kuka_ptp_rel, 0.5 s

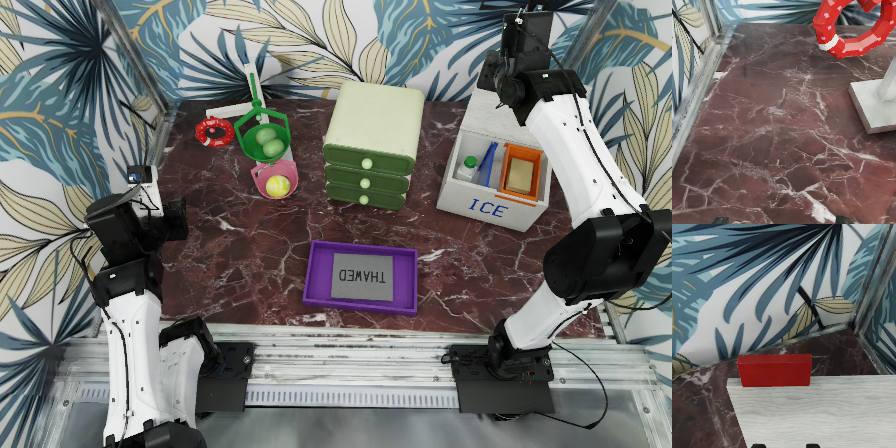R joints 8 96 99 -35 23 15, 496 -305 335, 82 -28 -50, -33 -95 -1, 16. L joints 22 37 32 -24 14 8, 266 364 210, 87 8 -48, 8 -100 -2, 45. Camera -127 11 844, 48 3 -88, 1 -100 -2

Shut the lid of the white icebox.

R: PTP_REL {A1 0.07, A2 -0.01, A3 -0.08, A4 0.27, A5 0.09, A6 0.01}
R: GRIP(17.3)
L: GRIP(45.3)
